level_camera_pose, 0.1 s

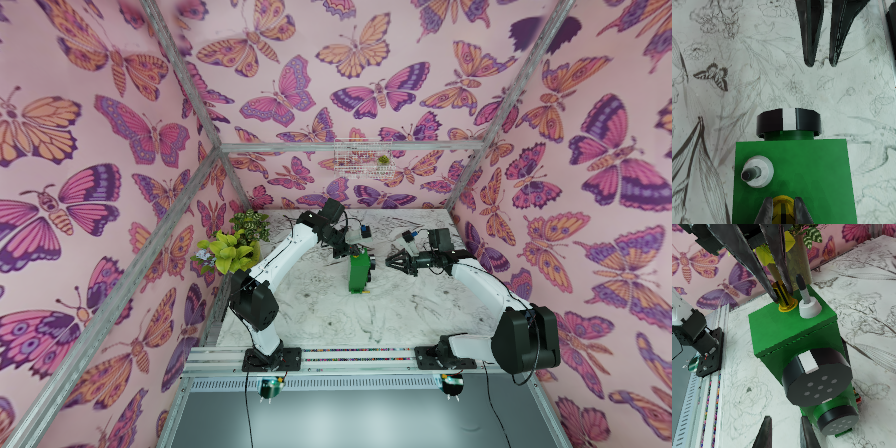R 187 661 380, -95 31 9, 21 38 90, 17. L 70 638 409, 67 74 2, 1 2 -100, 13. Camera 889, 0 76 65, 100 0 0
R547665345405531509521538590017 L517660352567574502501502400013

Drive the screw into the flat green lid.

R547665345405530509521538590018 L517660352567574501501501400000
